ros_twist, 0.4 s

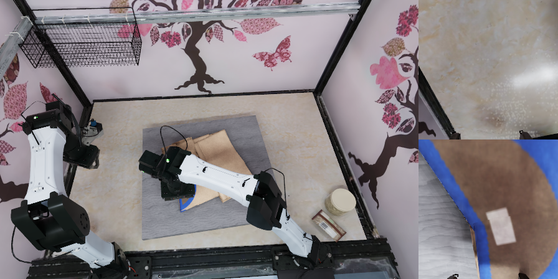R 199 94 130, 1 3 -100, 9 -100 -3, 44. L 302 385 206, 8 2 -100, -35 -94 -4, 44. Camera -97 3 922, 54 -2 -84, -6 -100 -1

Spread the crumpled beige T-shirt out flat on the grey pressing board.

right_twist: {linear: {x: 0.001, y: 0.001, z: 0.000}, angular: {x: -0.01, y: 0.00, z: 0.00}}
right_gripper: {position: 0.045}
left_twist: {linear: {x: 0.000, y: 0.000, z: 0.000}, angular: {x: 0.00, y: 0.00, z: 0.00}}
left_gripper: {position: 0.045}
